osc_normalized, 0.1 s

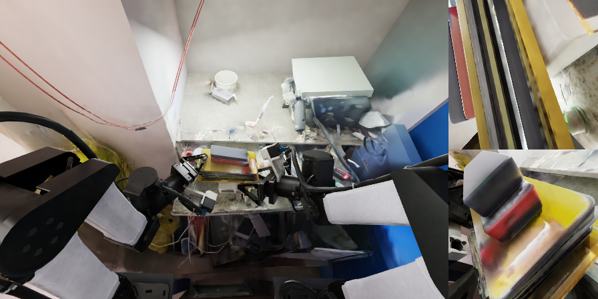R 288 -62 3, 35 85 -38, 69 -51 -51, 91. L 324 78 28, 76 -60 -24, -7 29 -96, 63. Camera 57 2 516, 55 2 -84, 2 -100 -1

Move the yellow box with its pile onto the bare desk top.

[0.000, 0.002, 0.003, 0.000, 0.000, 0.000, -1.00, 0.000, 0.000, 0.000, 0.000, 0.000, 0.000, -0.40]
